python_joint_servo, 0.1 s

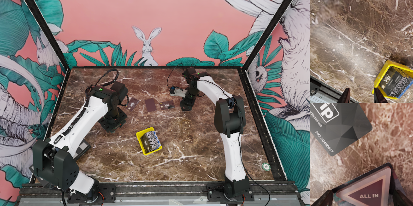R joints 16 136 115 -63 -7 -52, 460 -150 17, 5 15 -99, 93 -36 -1, 75. L joints -23 89 81 -82 0 -66, 245 199 158, -2 1 -100, 68 -73 -1, 30. Camera -93 42 893, 54 -2 -84, -1 -100 1
right.servo_j([0.288, 2.381, 2.003, -1.094, -0.129, -0.913])
right.gripper.move(0.075)
left.servo_j([-0.408, 1.561, 1.408, -1.429, -0.001, -1.157])
left.gripper.move(0.030)

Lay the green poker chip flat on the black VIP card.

right.servo_j([0.273, 2.289, 1.986, -1.136, -0.125, -0.873])
right.gripper.move(0.056)
